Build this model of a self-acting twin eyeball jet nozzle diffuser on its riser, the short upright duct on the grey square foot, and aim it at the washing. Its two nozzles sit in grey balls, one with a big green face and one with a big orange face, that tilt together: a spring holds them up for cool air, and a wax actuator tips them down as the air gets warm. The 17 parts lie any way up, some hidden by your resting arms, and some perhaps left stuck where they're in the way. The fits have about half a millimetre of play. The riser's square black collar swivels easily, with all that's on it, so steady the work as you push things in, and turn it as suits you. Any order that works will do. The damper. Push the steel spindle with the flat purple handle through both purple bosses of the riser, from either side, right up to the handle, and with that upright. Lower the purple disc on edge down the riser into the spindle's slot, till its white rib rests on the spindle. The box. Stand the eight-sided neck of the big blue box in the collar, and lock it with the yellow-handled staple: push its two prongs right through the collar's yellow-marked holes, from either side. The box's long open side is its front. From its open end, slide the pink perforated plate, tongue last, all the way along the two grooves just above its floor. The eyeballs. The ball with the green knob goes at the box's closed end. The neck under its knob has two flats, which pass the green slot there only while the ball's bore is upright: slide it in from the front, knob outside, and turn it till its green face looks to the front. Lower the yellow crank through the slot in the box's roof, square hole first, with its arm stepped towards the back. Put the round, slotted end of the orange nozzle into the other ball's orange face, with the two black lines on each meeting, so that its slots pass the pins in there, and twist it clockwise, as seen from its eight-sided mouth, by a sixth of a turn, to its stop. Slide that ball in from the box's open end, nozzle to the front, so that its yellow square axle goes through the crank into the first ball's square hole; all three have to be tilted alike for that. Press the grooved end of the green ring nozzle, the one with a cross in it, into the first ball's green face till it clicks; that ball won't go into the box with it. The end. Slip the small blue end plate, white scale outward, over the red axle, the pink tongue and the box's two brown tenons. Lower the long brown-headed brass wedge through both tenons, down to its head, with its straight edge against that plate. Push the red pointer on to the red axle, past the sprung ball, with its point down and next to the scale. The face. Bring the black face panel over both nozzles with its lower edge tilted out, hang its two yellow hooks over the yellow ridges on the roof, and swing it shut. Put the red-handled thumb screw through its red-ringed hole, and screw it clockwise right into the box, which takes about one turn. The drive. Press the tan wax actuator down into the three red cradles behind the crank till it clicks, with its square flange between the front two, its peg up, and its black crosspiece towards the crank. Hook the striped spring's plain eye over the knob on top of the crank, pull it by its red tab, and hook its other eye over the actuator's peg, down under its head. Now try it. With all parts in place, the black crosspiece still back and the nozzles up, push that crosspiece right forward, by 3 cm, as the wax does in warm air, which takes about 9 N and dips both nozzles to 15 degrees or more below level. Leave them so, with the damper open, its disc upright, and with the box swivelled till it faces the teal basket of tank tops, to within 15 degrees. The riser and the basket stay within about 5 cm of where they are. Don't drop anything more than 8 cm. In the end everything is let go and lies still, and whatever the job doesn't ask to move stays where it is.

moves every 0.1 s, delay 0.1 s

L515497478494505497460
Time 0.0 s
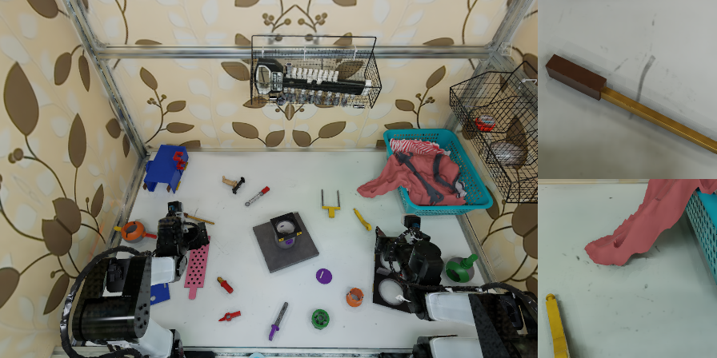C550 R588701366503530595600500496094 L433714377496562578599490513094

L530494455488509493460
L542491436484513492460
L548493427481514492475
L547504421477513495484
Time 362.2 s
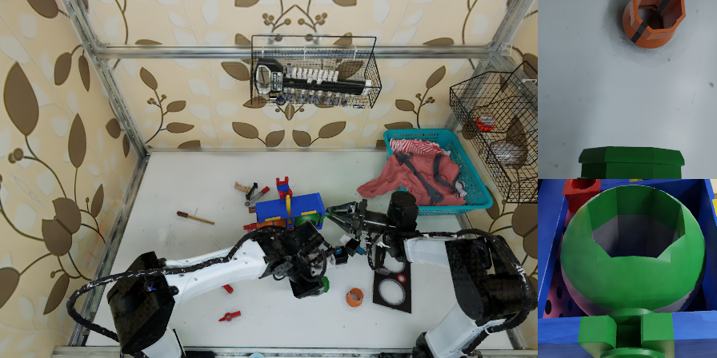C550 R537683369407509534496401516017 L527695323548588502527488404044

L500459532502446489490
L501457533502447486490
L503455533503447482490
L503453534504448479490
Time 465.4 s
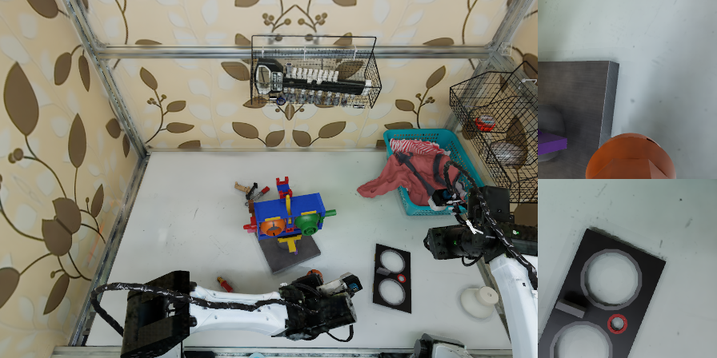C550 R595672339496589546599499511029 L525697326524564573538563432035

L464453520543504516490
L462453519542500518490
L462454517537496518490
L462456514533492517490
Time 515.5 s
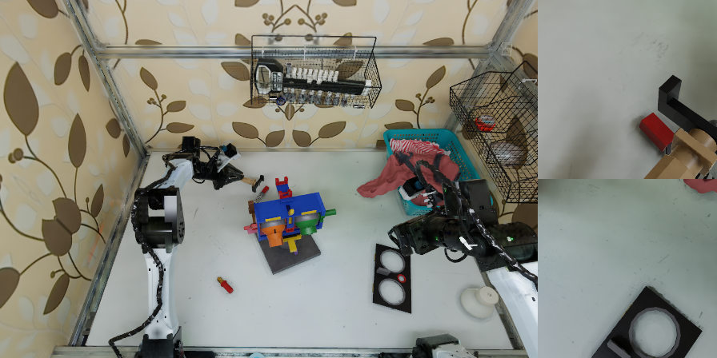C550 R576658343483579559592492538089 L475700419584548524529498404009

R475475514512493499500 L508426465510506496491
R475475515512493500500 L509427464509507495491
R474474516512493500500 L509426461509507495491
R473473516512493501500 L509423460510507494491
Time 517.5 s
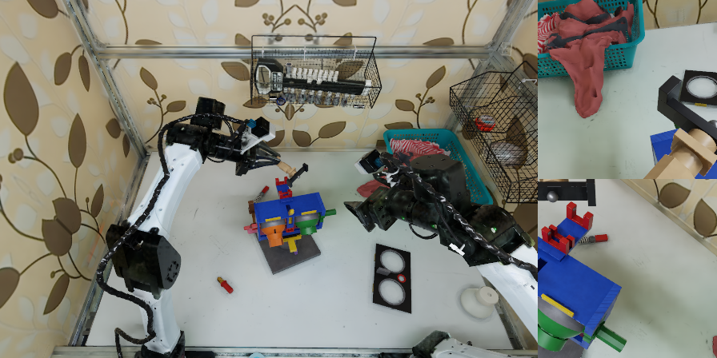C550 R546635352456554572575478562089 L506640379592538505499515401009

R499498502 L549508504499504495492
R500499501 L544506504499504495492
L532498504501502495492
L522491503503501495492
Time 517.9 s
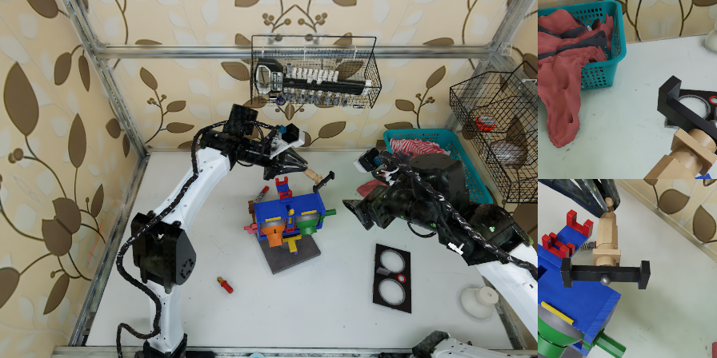C550 R545634352456553573575478562089 L522647379593537496492510401009

L511484503505500495492
L505480503505500495492
L502480502505500495492
L501481501505500495492
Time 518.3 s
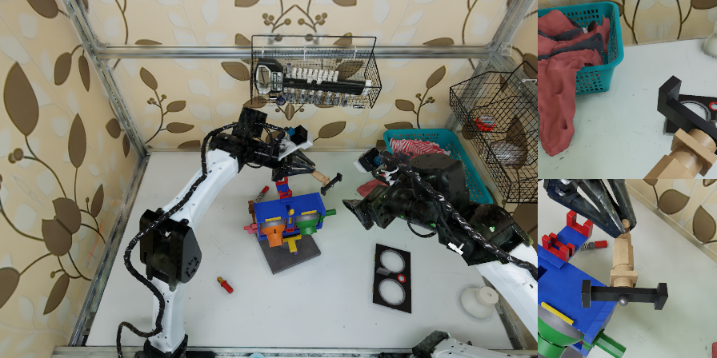C550 R545634352456553573575478562089 L526649380593536496492509401009

L501483500505500495492
L501483500504500496492
L500485499504500496492
L499488497503501497492
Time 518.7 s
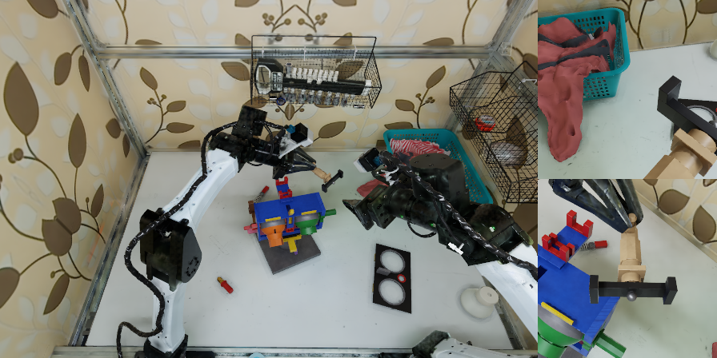C550 R545634352456553573575478562089 L527647381594534497493511401009

L499489496502501498492
L498491495
L498492494
L498492495
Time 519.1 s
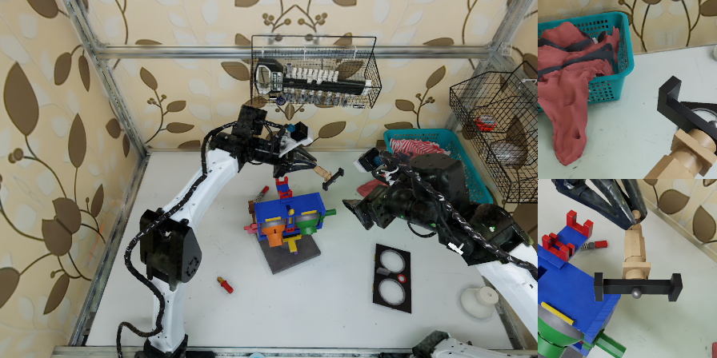C550 R545634352456553573575478562089 L527646381594533498493513401009

L499493495
L499497497
hold
L500502500
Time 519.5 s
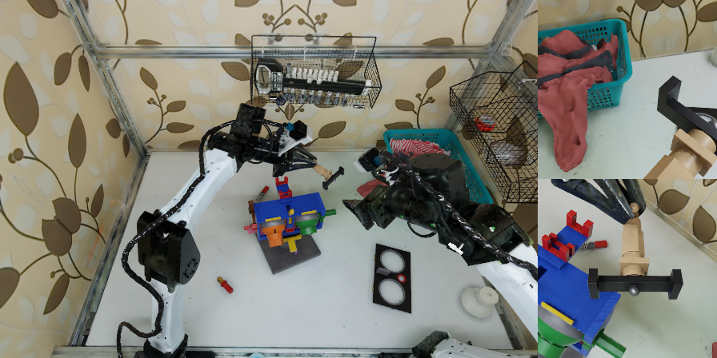C550 R545634352456553573575478562089 L527644380595532497492514401009

hold
hold
hold
hold
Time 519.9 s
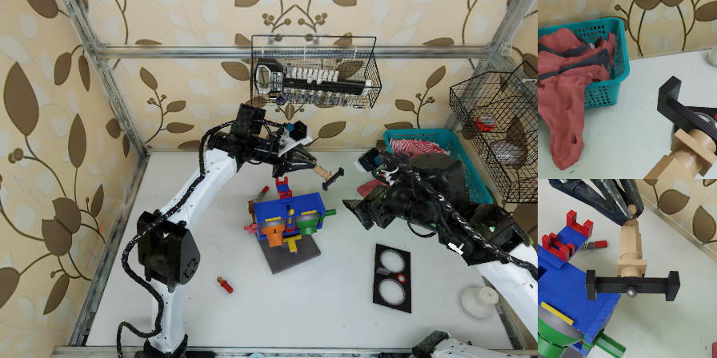C550 R545634352456553573575478562089 L526644380594533497492512401009

hold
R492511514499500501500
R484522529498499502500
R478529538498499503500 L500502501
R475532540498499503500 L500502501
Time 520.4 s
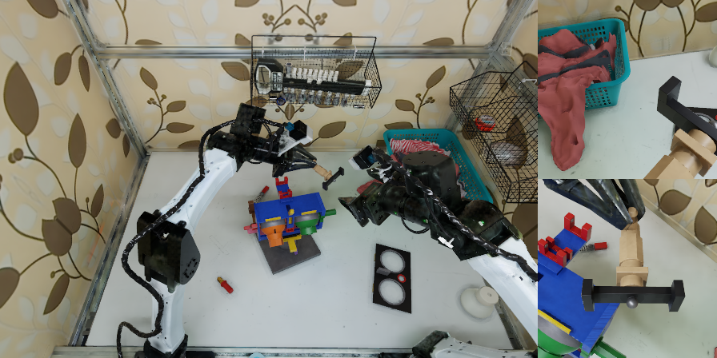C550 R543637356456554572575478562089 L526644380595532497492513401009

R479521531500499504500 L500502501
R483509523502499505500 L500502501
R488502515503499505500 L500502501
R491502510502499504500 L501502501
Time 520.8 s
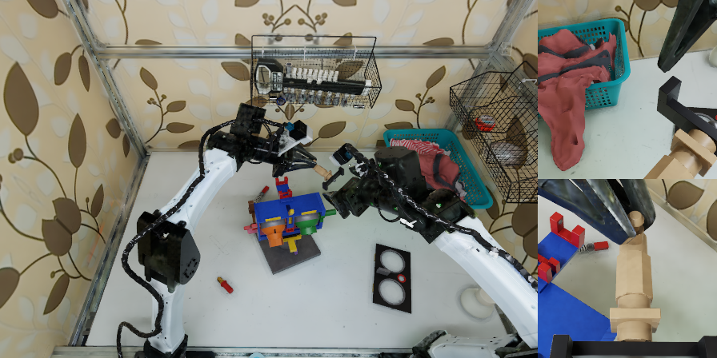C550 R537645366456555570575480563089 L526644380595532497492513401009

R494504506501499503500 L501502501
R495505503 L500502501
R496506502 L500502501
R497505501 L500502501
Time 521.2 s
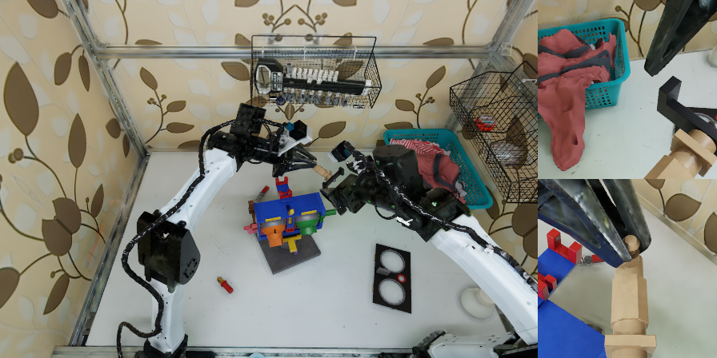C550 R536644368455553572575479563089 L526644380595532497492513401009

R497506501
R497506501 L500502501
R498506500
R499504500
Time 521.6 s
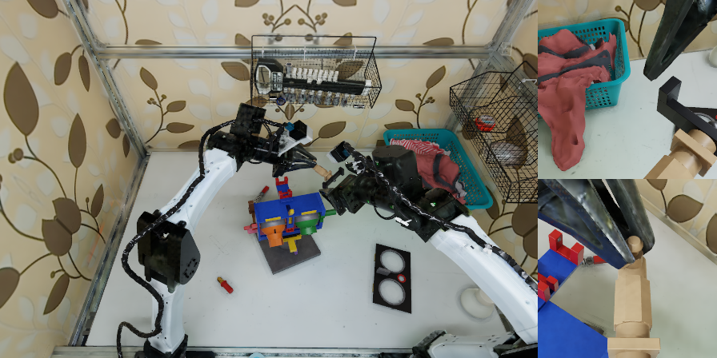C550 R536646368454553571575480564089 L526644380595532497492513401009

hold
hold
hold
hold
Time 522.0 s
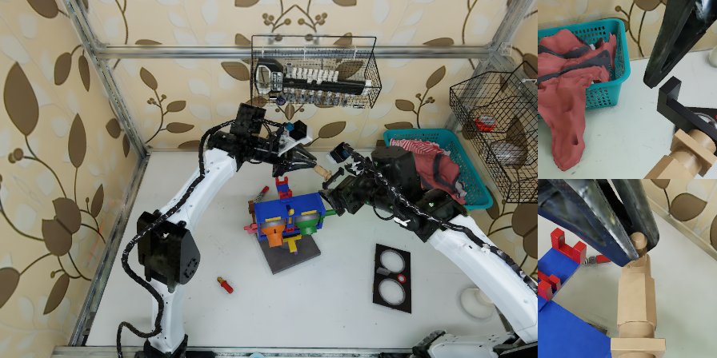C550 R535646368453553571575481564089 L526644380595532497492513401009

hold
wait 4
R500500500500500500460
R500500500500500500460
R500500500500500500460
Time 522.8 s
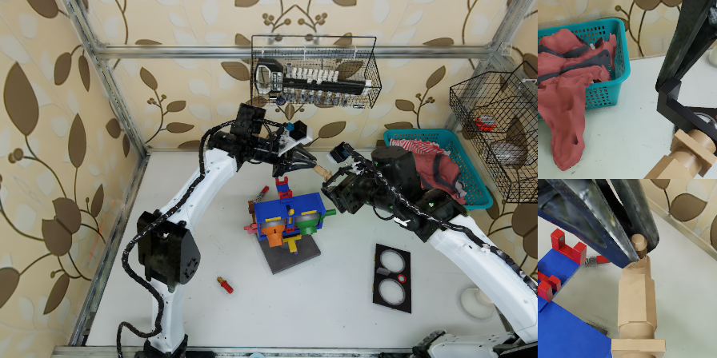C550 R536646368453553571575481563068 L526644380595532497492513401009

R499499499500500500460
R499499499500500500460
R500499499500500500460
hold
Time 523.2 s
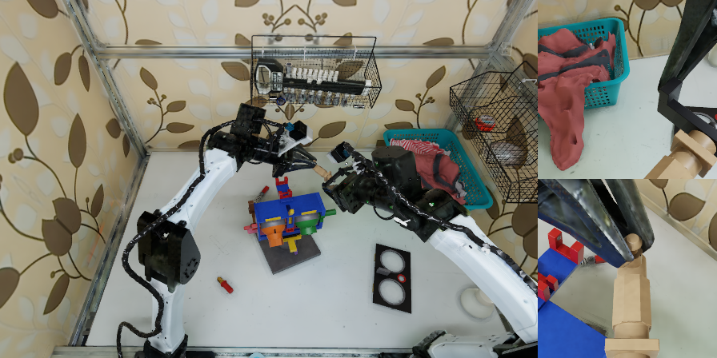C550 R536646368454553571575481563064 L526644380595532496492513401009

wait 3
L501500500500500500514
L501500500500500500509
L500500500500500500507
hold
hold
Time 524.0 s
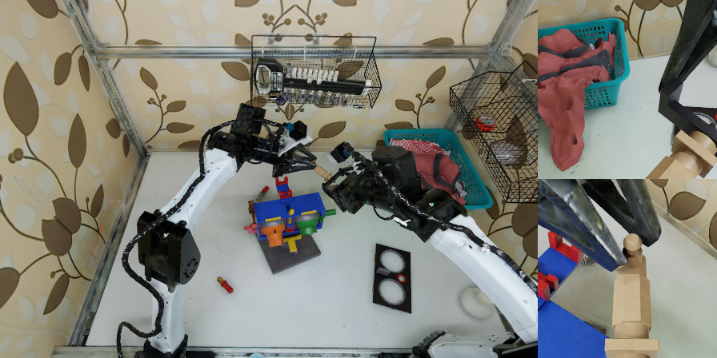C550 R536646368454553571575481563064 L526644380595532497492513401018

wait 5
R500499500 L490497501
L480494502
L474492501
L471490501500500500500
L478492497
L485493494
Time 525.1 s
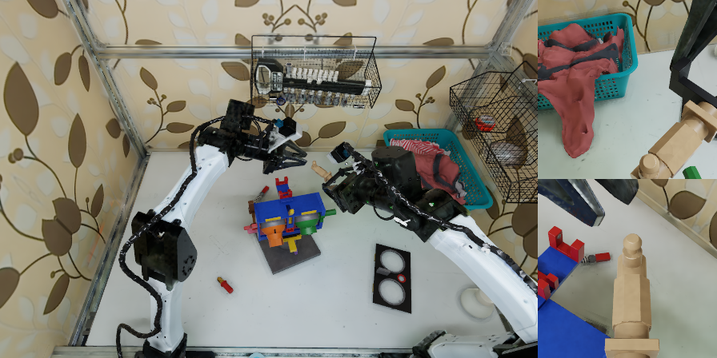C550 R536646368454553571575481563064 L520643383594533499494514401018

L491494492
L494494492
L496495494
L496495495
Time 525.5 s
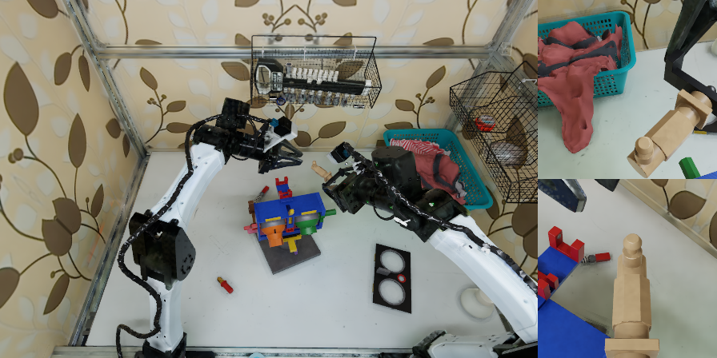C550 R536646368454553571575481563064 L518642382594533498493514401018

L496494495
L496494495
L497495496
L498496497
